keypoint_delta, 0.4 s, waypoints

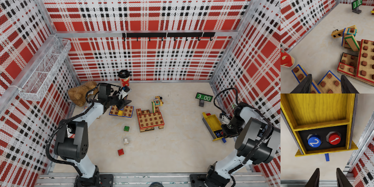R 519 829 353, 5 99 -12, 99 -4 13, 29. L -82 718 556, 69 51 52, 52 15 -84, 47. Camera 899, 0 77 64, 100 1 0

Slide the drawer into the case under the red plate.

R503520499502497483492501492 L500500500502501496498500504
